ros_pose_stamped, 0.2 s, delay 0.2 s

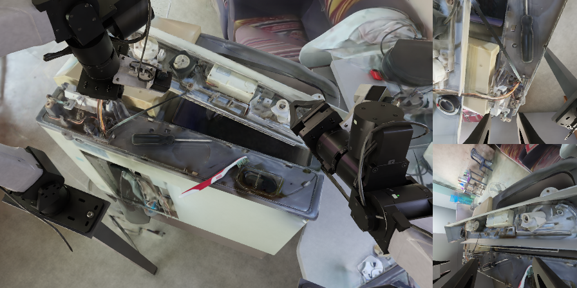R 277 -114 184, 68 55 -48, 0 -66 -75, 63. L 215 242 172, 17 13 -98, -96 -21 -19, 32. Camera -76 -77 705, 42 16 -89, 36 -93 0
right_pose: {position: {x: 0.2771, y: -0.1136, z: 0.1844}, orientation: {x: -0.848, y: 0.149, z: -0.336, w: 0.382}}
right_gripper: {position: 0.0635}
left_pose: {position: {x: 0.2148, y: 0.2421, z: 0.1725}, orientation: {x: -0.777, y: 0.620, z: -0.026, w: 0.103}}
left_gripper: {position: 0.0319}

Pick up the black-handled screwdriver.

right_pose: {position: {x: 0.2772, y: -0.1136, z: 0.1846}, orientation: {x: -0.848, y: 0.149, z: -0.336, w: 0.382}}
right_gripper: {position: 0.0641}
left_pose: {position: {x: 0.1885, y: 0.1954, z: 0.1656}, orientation: {x: -0.802, y: 0.576, z: -0.064, w: 0.145}}
left_gripper: {position: 0.0353}
